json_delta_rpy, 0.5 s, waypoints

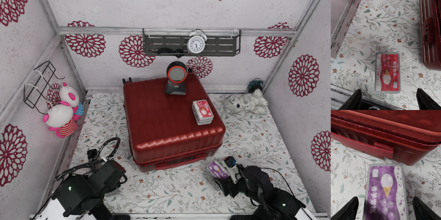R 168 -172 111, 63 47 -62, 60 -80 0, 80. L 132 296 180, 56 18 -81, 30 -95 0, 79. Camera -121 77 879, 64 -2 -77, -1 -100 1

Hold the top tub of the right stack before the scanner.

{"right": {"position": {"x": -0.4, "y": -6.9, "z": 40.2}, "rotation": {"roll": -0.9, "pitch": 0.5, "yaw": -2.3}, "grip": 0.95}, "left": {"position": {"x": 0.0, "y": 0.1, "z": 0.0}, "rotation": {"roll": 0.1, "pitch": -0.1, "yaw": 0.1}, "grip": 0.86}}
